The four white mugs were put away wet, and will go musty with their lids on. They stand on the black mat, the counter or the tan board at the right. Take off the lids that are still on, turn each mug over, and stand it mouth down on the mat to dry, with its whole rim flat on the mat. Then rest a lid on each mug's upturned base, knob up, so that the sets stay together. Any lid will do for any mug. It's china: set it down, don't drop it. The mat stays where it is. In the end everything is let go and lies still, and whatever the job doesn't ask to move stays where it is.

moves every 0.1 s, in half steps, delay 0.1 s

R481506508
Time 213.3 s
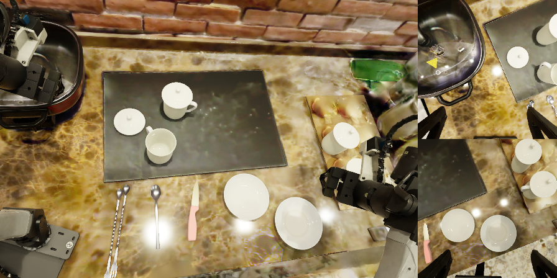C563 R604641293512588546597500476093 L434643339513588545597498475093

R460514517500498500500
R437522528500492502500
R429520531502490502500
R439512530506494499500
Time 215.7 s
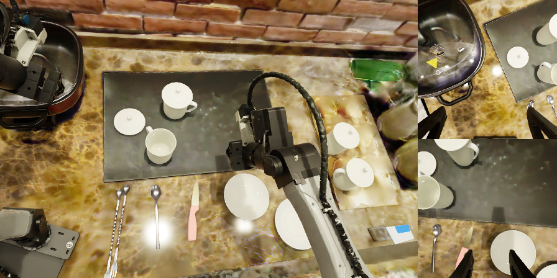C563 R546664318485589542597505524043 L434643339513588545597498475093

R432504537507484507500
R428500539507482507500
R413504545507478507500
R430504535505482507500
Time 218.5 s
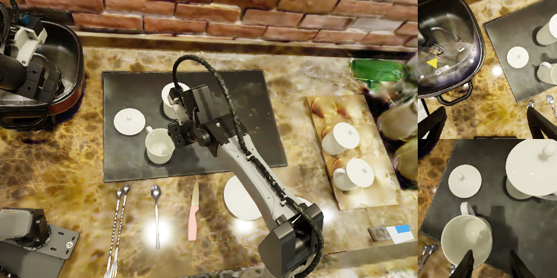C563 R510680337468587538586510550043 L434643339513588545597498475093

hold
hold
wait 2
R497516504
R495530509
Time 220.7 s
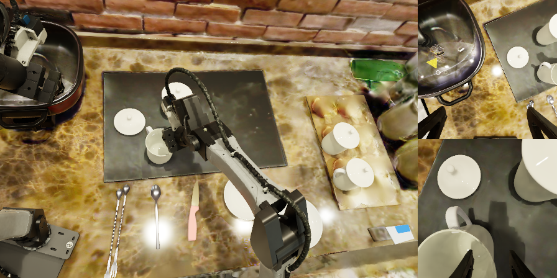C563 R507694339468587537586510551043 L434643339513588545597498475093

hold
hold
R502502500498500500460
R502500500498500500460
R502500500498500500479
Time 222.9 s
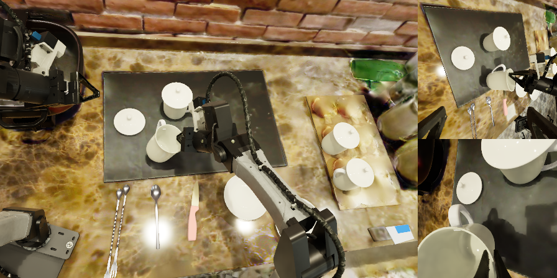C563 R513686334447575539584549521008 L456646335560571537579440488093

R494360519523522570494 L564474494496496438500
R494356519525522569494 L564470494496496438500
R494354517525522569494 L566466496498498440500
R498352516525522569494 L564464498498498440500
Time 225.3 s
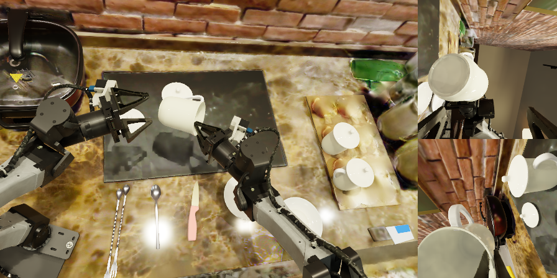C563 R521663335436519575507598481008 L493646332591496541491401511093

R509384495536504516494 L501468504509498493500
R507388495536502514494 L502468502509498495500
R509388495536502514494 L502470502509498495500
R509388495536502514494 L502472502509500495500
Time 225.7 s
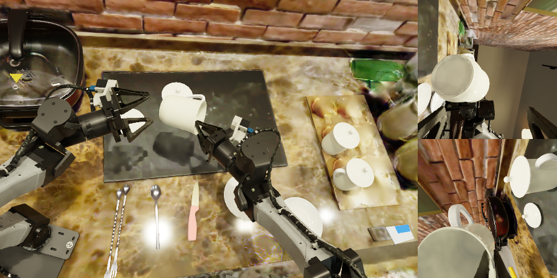C563 R522662335437518575505598482008 L493645332591495542490401511093

R505394495536502514494 L500476502507500495500
R506414497530502510494 L500484500
R504444501521502507494 L500494500
R502470504513502504494
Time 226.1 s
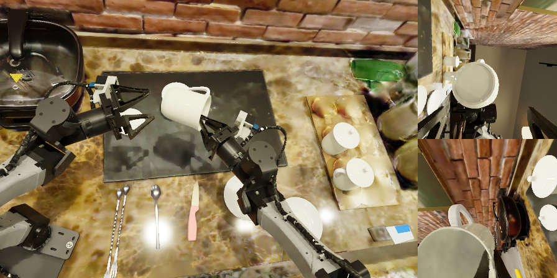C563 R522651334436506577501600493008 L493642332591492542488401507093

R503484506506502503494
R503492506
R501498504
R501502504
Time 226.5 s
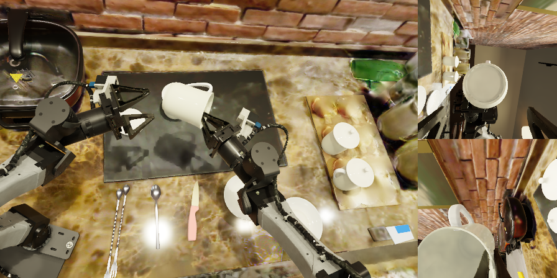C563 R522648334437501577499600498008 L493642332591492541488401507093

R498504502
R498504502
R498502502
R498504502
R498502502
R498504502
R498504502
R498506502
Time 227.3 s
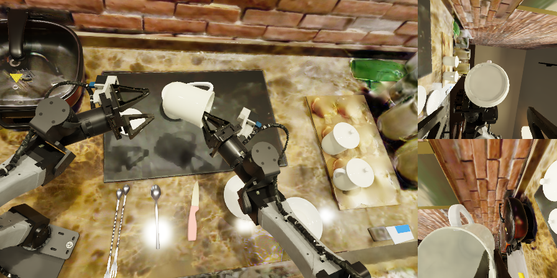C563 R523648334437501578499600498008 L493642332591492541488401507093

R498506502
R498506500
R500504500
hold
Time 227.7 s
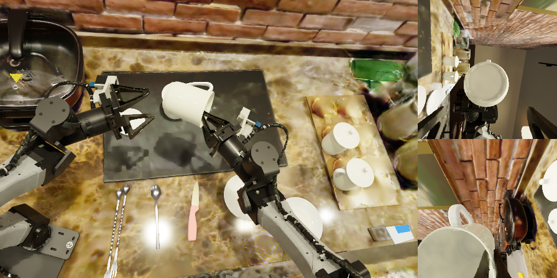C563 R522648335437501578499600498008 L493642332591492541488401507093

hold
L521498505
L540498511
L557494517
L551486520504498501500
L541482519508494499500
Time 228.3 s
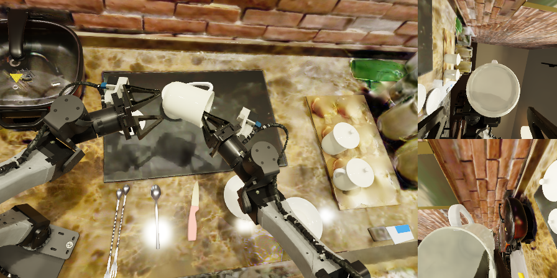C563 R522648335437501578499600498008 L500643333592494539489401511093

L526480515508494499500
L522486513508494499500
L520488512506496499500
L520488512506496499500
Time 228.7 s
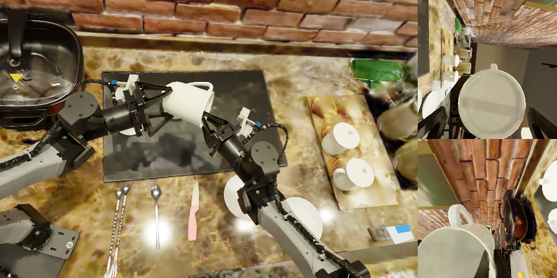C563 R522648335437501578499600498008 L505642335591494540489401510093

L519488508508496499500
L517486508508496499500
L517486506508498499500
L515486508508498499500
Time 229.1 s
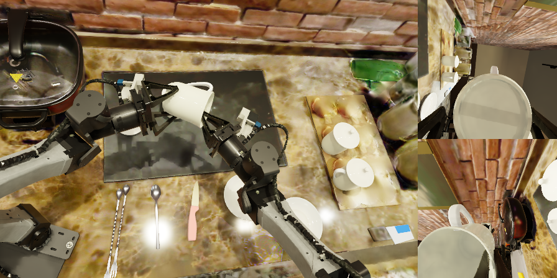C563 R522648335437501578499600497008 L508642336591494541489401510093

L511488505508498499500
L506490503506498499500
L502490502506498499500
L502488502506498499500
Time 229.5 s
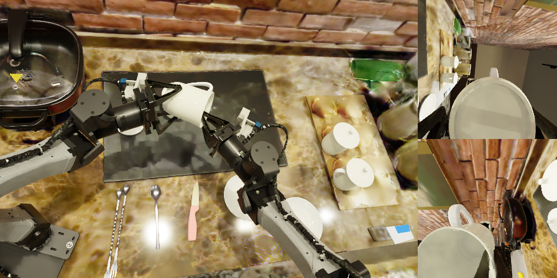C563 R522648335437501578499600497008 L510642337591494541489401510093

L502490502506498499500
L502490502506498499500
L502492500506498499500
L500494500
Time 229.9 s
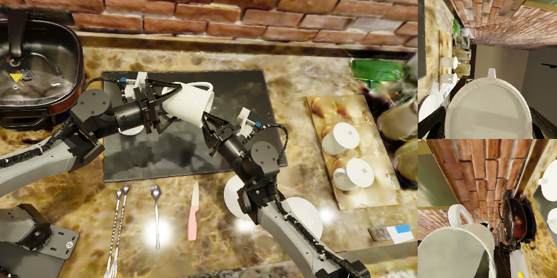C563 R522648335437501578499600497008 L510641337591494541489401509093

hold
hold
hold
hold
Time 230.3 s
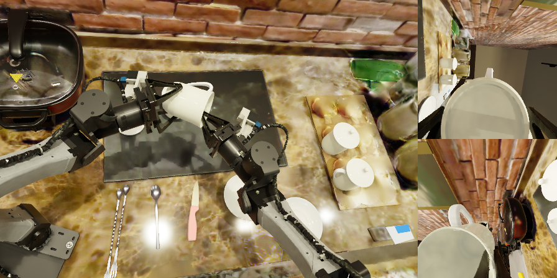C563 R523648335437501578499600497008 L510641337591493542489401507093

hold
L500500500500500500460
L500500500500500500460
L500500500500500500460
L500500500500500500460
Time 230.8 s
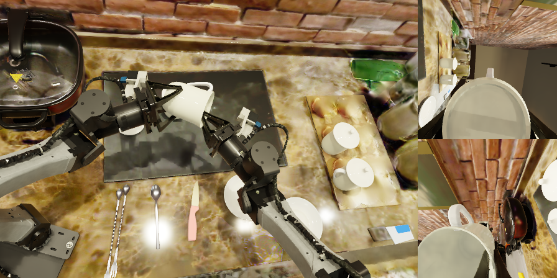C563 R523648335437501578499600498008 L510641337591493542489401507079

L500500500500500500460
R521498489500500500536 L479502509
R541494477500500500536 L460506519
R568498467498500496532 L482520518507504507490
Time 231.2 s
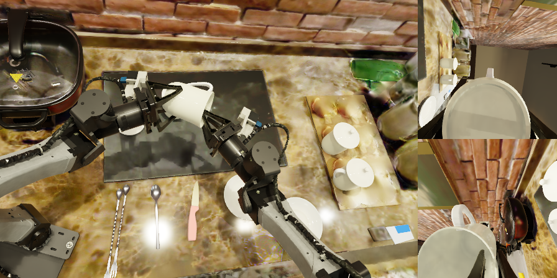C563 R524646335437500578498600499029 L509641338591494542490401508079

R578520460491500491507 L511528511516508512490
R574536462486498488500 L535538504518510516490
R566570467473496479500 L544524496524514517490
R565592474462496473500 L545498490532516516490
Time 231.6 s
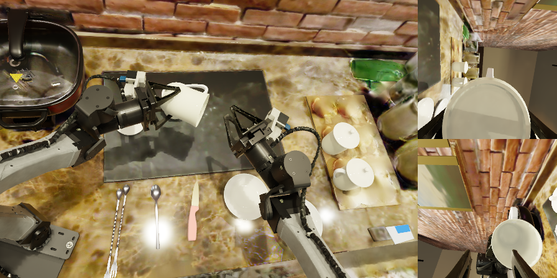C563 R538637331441493580498600508048 L510651342591502541499400508079

R569602475456498467500 L545478490538516513490
R571598475455498465500 L545478492540516515490
R571588473455498463500 L547488492539516519490
R565584472457498465500 L543496492537516520490
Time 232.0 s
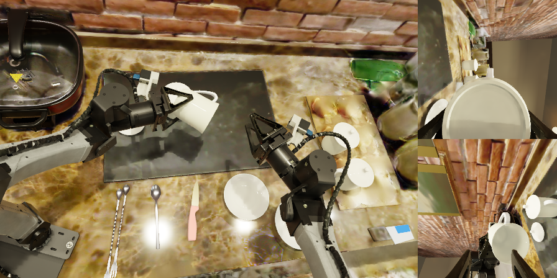C563 R555641329445510583513599497048 L518655342593509535512401493079

R565588470455498465500 L543500492535516520490
R566592467454498468500 L544500494535516520490
R564590466456498469500 L544498494535516520490
R566590465454498470500 L546498494535516520490
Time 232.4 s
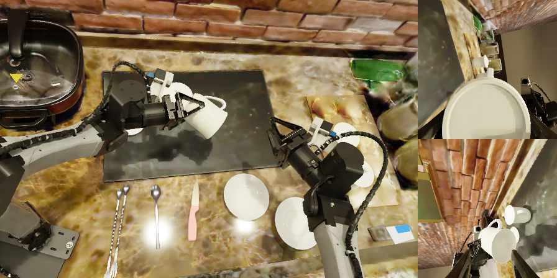C563 R566643328452525584527595488048 L523659341594517531523404482079

R566598465452496470500 L546498496535516520490
R564598466452496474500 L544498498535514520490
R566596463452498474500 L542502501535512520490
R565592459452498474500 L542504501535512522490
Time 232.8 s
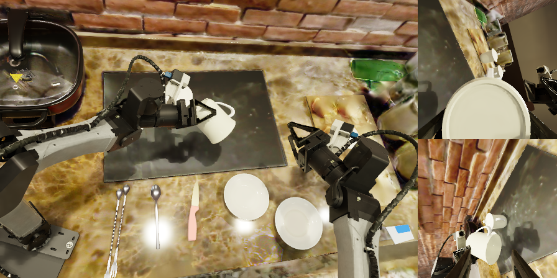C563 R580646327461541583542588476048 L531663341593525526533411467079

R562586462455500476500 L542502501533512520490
R567586459454500474500 L543502503533512520490
R569586459452502474500 L545502502533512522490
R567584459455502476500 L543502503533512520490
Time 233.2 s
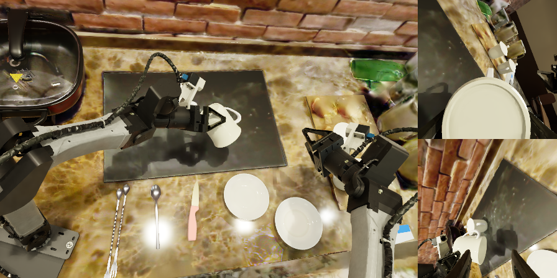C563 R593650326471555579554577466048 L537667341591535524542422454079

R569582457455502476500 L543502503533512520490
R569582455453502476500 L543506503533512522490
R567578457455502478500 L541504505531512520490
R569578457455504478500 L543504505531512520490
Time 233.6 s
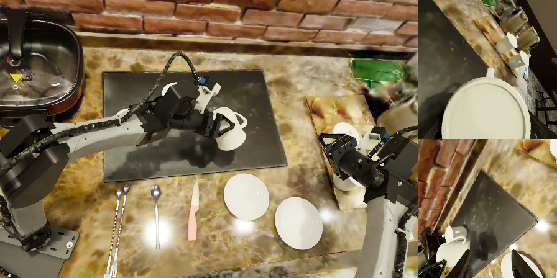C563 R607653324485566574563564456048 L544671341587544523548435442079

R571578455455504478500 L543506505531512522490
R567576455455504480500 L541504505531512520490
R569576455455504480500 L541506503531512520490
R569576455455504480500 L541508503531512522490
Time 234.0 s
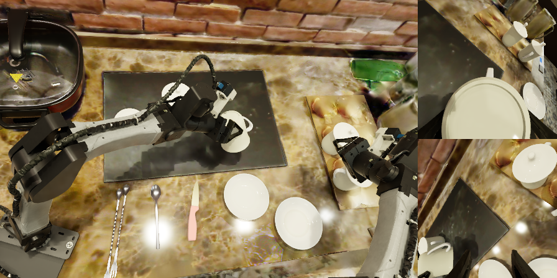C563 R621656322500574567570548447048 L551676341582552524552450431079

R567574455455504480500 L541506505529512521490
R569574455455504480500 L543506507529512521490
R569574457455504480500 L541508505529512522490
R567572457455506482500 L537508505529510522490
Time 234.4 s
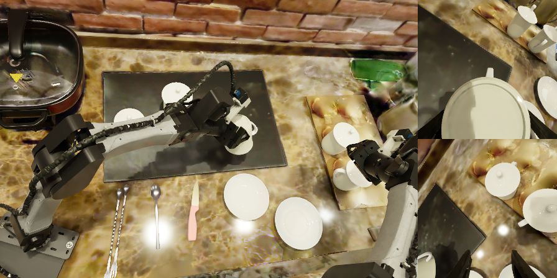C563 R634660321515580559573531439048 L557680341577559526552466422079

R569576459458506483500 L537510505529510522490
R569576459458506483500 L535512506527510523490
R574578462460504483500 L537514507527510523490
R565584474466502488500 L535526506525510519490
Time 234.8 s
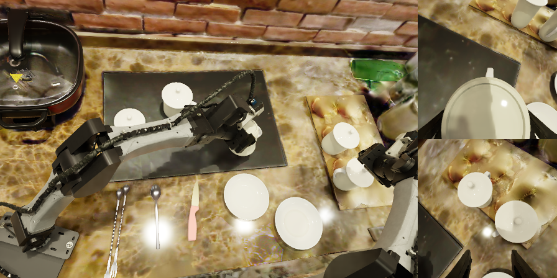C563 R647664318528583548573514433048 L564684341570565529550483415079

R550588483471500496500 L531532504522508515490
R535588488476500501500 L525534505518506514490
R523582491478500503500 L523526507515504510490
R510568487480500505500 L519504508512502502490
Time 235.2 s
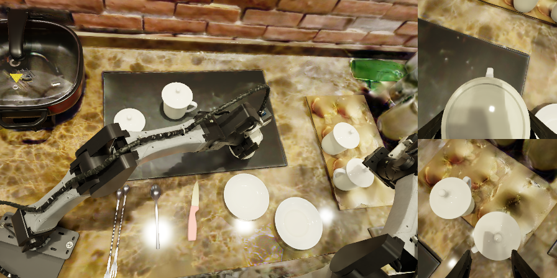C563 R657671319535583543573504431048 L568693341564570531547496412079

R500566486481498508500 L513494508510500497490
R496566484481498510500 L511490507507500493490
R494572485481498512500 L511492507505500493490
R492572485481500512500 L511498507503500492490
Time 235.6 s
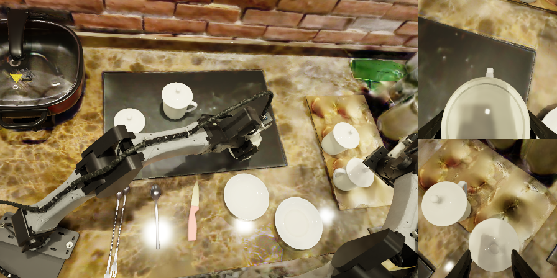C563 R660673320537583543573502432048 L569696341563571532546500411079

R490572485481500512500 L509506505503500494490
R488572483481500512500 L508514503503500494490
R488574481479500513500 L506516503
R485574480480500515500 L507510505
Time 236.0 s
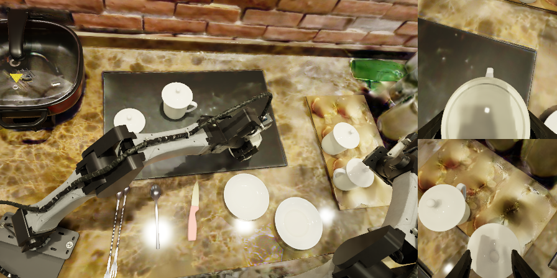C563 R661674322538582543573502432048 L569697341563570533546500411079

R481572476480498515500 L509502505501498494490
R481568476480498515500 L509498505501498494490
R479566475480498515500 L506496503
R478568473478498515500 L506498503
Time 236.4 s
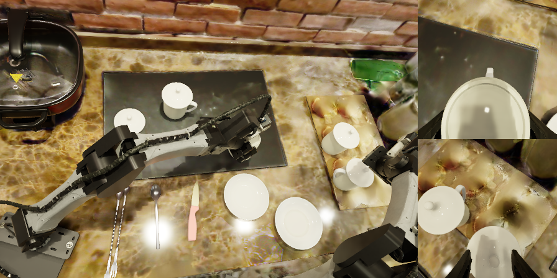C563 R662675322538581543573502432048 L569698341563570533546500411079

R476568473478500515500 L506496503
R478564473480500515500 L506498503
R481548476483500512500 L504498501
R486524486489500507500
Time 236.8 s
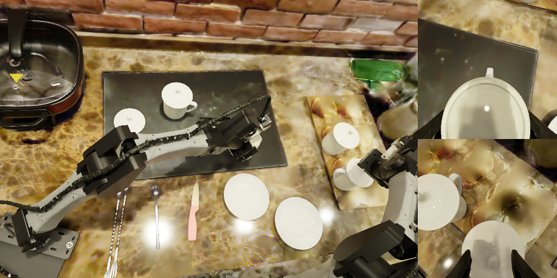C563 R661682320535586538573501432048 L570698341564569533546500411079

R493504493
R496498499
R498496502
R501494504
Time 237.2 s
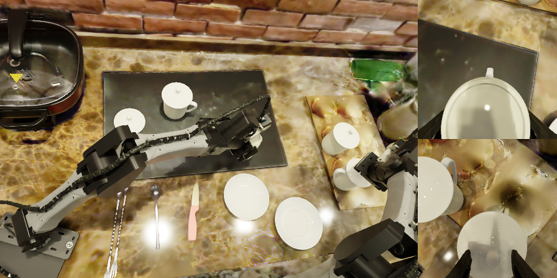C563 R659684318532588535573500431048 L570698342565568534546500411079

R502494504
R502494504
R502494504
R502494504
R502494504
R502494504
R502494502
R502496502
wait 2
L500502500
L500506500
L500508500
L500512500
L500516500
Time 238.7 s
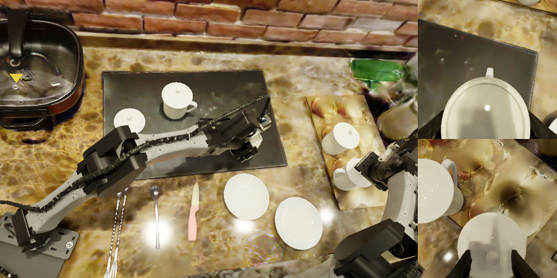C563 R660684318533588535573500431048 L570698341565568534546500411079

L498518500
L498522500
L496526501
L496528499
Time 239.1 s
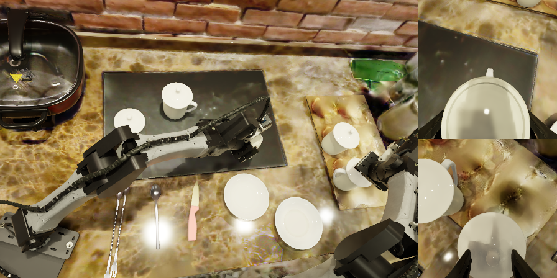C563 R660684318533588535573500431048 L570698342566567535547500411079

L496532499
L494534499497502504490
L500500500500500500490
hold
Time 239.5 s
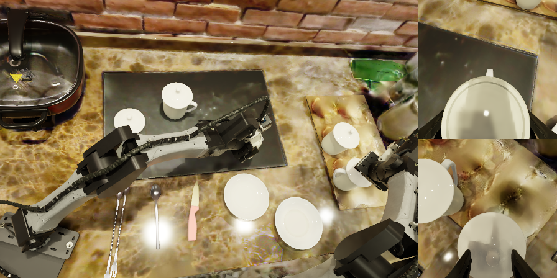C563 R660684318533588535573500431048 L571698342567566535547500412079

hold
hold
R500498500502500500460 L500502500500500500515
R500498500502500500460 L500502500500500500515
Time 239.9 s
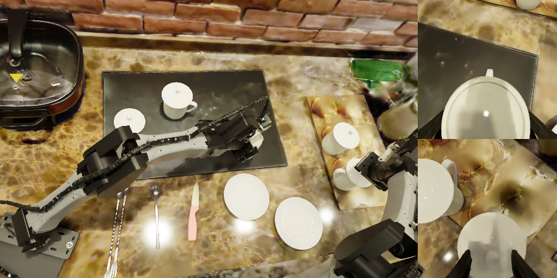C563 R660683318533588535573500431039 L571698342567566535547500412079

R500500500500500500471 L500502500500500500514
R498500500500498500485 L496508497
R498500500500498500485 L494510497
R498500500500500502485 L494510497
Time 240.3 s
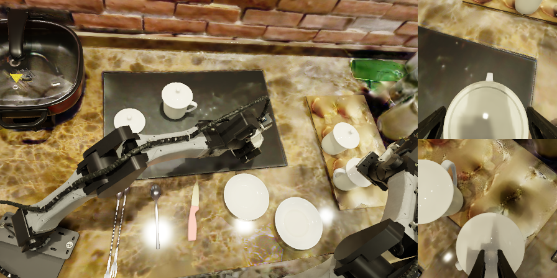C563 R660683318533588535573500431016 L572697342568564536547500412092

R498478500 L483488492
R498454500 L474468487
R486426504500498500490 L461430479
R472412506500496500490 L453390476
R440438508496488502490 L439380484502494498500
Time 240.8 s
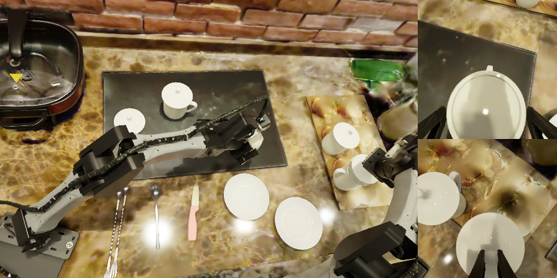C563 R661675319535586537573500431016 L568695341566567535547500412092

R413464511495482505490 L427398493502490498500
R397478511495478505490 L415432501498486502500
R420478504498484502490 L434472504497488506500
R426476501500484500490 L429484513497486506500
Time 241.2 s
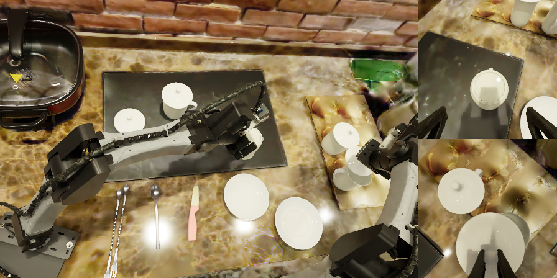C563 R650671323530588538578500438016 L560677338567564538549500413092

R424480506500482500490 L418484523497482504500
R412486509500478500490 L402476525497478504500
R425486510500480500490 L423464526500482500500
R425484510502478500490 L425460526502482498500
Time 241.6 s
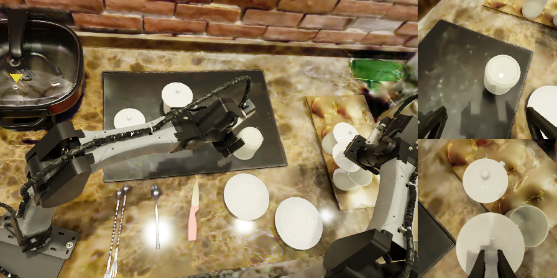C563 R638670326526588540584500446016 L549676339562567541555500417092

R425484510502478500490 L418470525500482498500
R413486511502476500490 L405478526498478500500
R427484511504480499490 L424478524500482500500
R427484513504480499490 L424474524502482500500
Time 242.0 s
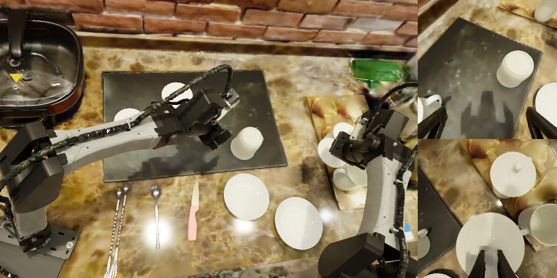C563 R627670329521589541589500455016 L538672342559566547562500422092

R427484513504480498490 L422476522500482500500
R417486515504476498490 L404480524498480502500
R429484511504480498490 L422480524500482502500
R431482513506480497490 L420480520500482500500
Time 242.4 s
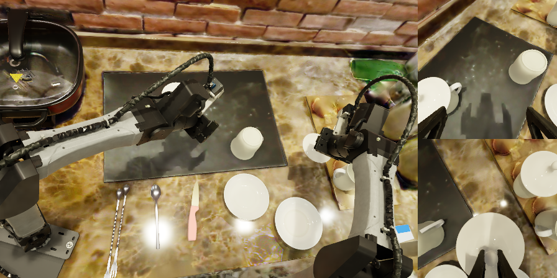C563 R615670332516589543594500466016 L527668346555565552568500427092

R431482513506480499490 L420484518498482502500
R419484516506478499490 L404488520496480502500
R431484513506480499490 L422486520498484502500
R429486513506480499490 L419486516498484502500
